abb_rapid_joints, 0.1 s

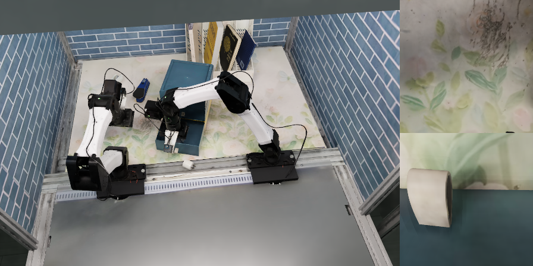R joints 72 124 95 -61 5 -91, 140 78 40, 7 -3 -100, 30 96 -1, 65. L joints -10 39 43 -68 1 1, 158 277 154, 43 -8 -90, -19 -98 0, 59. Camera -696 67 1150, 61 -7 -79, -11 -99 0
T_ROB_R: MoveAbsJ [72.0,123.8,94.8,-60.9,5.3,-91.4], vmax, fine, tool0;
T_ROB_R: g_MoveTo 64.7;
T_ROB_L: MoveAbsJ [-10.5,39.1,42.8,-67.7,0.5,0.9], vmax, fine, tool0;
T_ROB_L: g_MoveTo 59.4;

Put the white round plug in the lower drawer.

T_ROB_R: MoveAbsJ [72.1,122.8,99.5,-66.8,5.3,-91.0], vmax, fine, tool0;
T_ROB_R: g_MoveTo 65.4;
T_ROB_L: MoveAbsJ [-10.5,39.1,42.8,-67.7,0.5,0.8], vmax, fine, tool0;
T_ROB_L: g_MoveTo 59.7;
